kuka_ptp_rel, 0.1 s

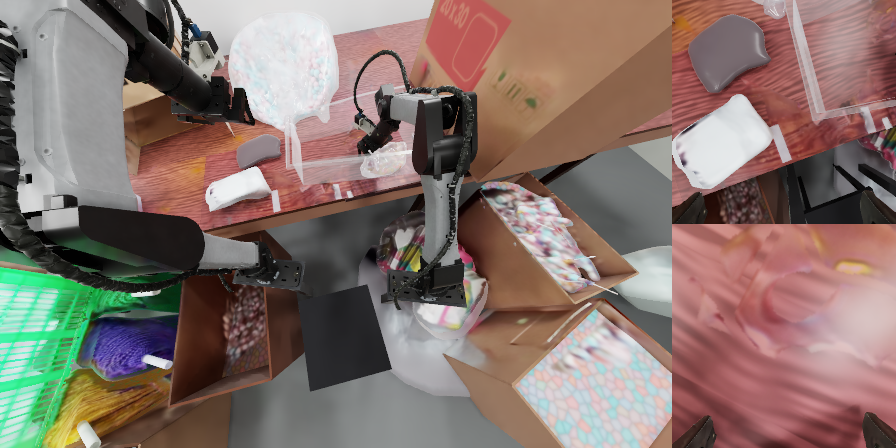R joints 15 138 110 -43 -13 -30, 510 -57 18, 25 29 -92, 74 -68 -2, 88. L joints 12 77 99 -85 6 11, 273 271 317, 47 -1 -88, -1 -100 1, 93. Camera -83 -16 585, 41 9 -91, 10 -99 -5

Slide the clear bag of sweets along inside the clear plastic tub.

R: PTP_REL {A1 -0.03, A2 -0.16, A3 -0.21, A4 0.02, A5 0.01, A6 -0.09}
R: GRIP(87.1)
